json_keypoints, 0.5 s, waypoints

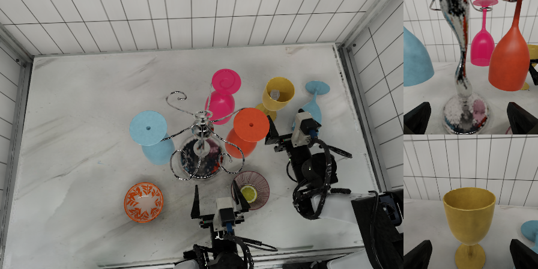R 423 -244 136, 99 14 -4, 14 -99 1, 92. L 239 -29 155, 100 5 -1, 5 -100 -4, 91. Camera 162 26 802, 32 -5 -95, -8 -100 2
{"right": {"points": [304.5, -260.6, 140.4, 415.2, -188.0, 135.4, 431.2, -299.1, 135.9]}, "left": {"points": [119.0, -34.9, 156.5, 241.7, -84.4, 153.1, 236.0, 26.8, 157.3]}}

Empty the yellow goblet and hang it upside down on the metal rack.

{"right": {"points": [306.0, -257.8, 142.7, 417.3, -186.1, 140.8, 432.4, -297.3, 139.9]}, "left": {"points": [145.5, 125.2, 223.4, 276.3, 109.3, 209.3, 242.9, 214.9, 227.6]}}
